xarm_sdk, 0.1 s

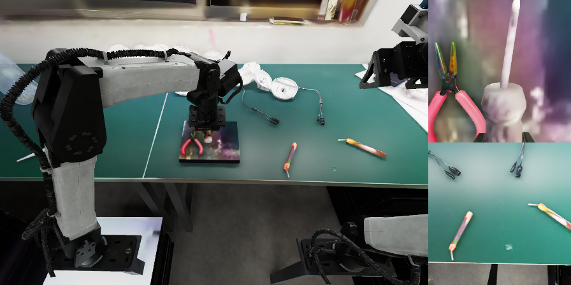R 271 -355 306, 49 -1 -87, -1 -100 0, 94. L 332 34 92, 24 1 -97, 2 -100 0, 25. Camera -88 3 547, 63 2 -78, 2 -100 -1
right.set_servo_cartesian([270.8, -354.9, 305.8, 179.8, -29.1, -0.3])
right.set_gripper_position(850)
left.set_servo_cartesian([331.5, 34.1, 91.7, -179.8, -13.9, 1.3])
left.set_gripper_position(226)

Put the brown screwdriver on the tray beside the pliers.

left.set_servo_cartesian([334.7, 31.7, 79.5, -180.5, -14.4, 1.2])
left.set_gripper_position(0)
